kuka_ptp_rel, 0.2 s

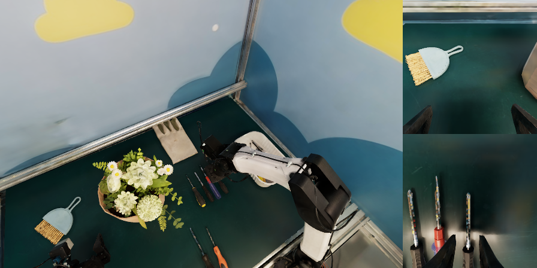R joints 14 113 75 -40 2 15, 397 -211 25, 22 1 -98, -1 -100 -1, 30. L joints 0 88 22 42 3 -1, 381 295 74, 90 -6 -43, -5 -100 3, 92. Camera 155 2 762, 50 -29 -82, -50 -87 1

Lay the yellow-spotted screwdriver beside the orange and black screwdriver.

R: PTP_REL {A1 -0.06, A2 -2.24, A3 4.08, A4 -6.74, A5 0.07, A6 0.14}
R: GRIP(30.8)
